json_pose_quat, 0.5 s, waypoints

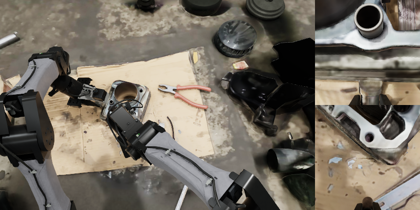R 264 71 77, 29 17 -94, 48 -88 -1, 12. L 400 231 35, -1 -54 -84, -97 20 -12, 23. Camera 60 -12 821, 40 3 -91, 8 -100 0
{"right": {"position": [0.264, 0.071, 0.077], "rotation": [0.046, -0.955, -0.244, -0.163], "gripper": 0.012}, "left": {"position": [0.400, 0.231, 0.035], "rotation": [0.175, 0.592, -0.756, 0.218], "gripper": 0.023}}

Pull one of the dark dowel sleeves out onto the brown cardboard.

{"right": {"position": [0.269, 0.076, 0.054], "rotation": [0.043, -0.953, -0.245, -0.173], "gripper": 0.000}, "left": {"position": [0.401, 0.233, 0.034], "rotation": [0.171, 0.592, -0.758, 0.214], "gripper": 0.000}}
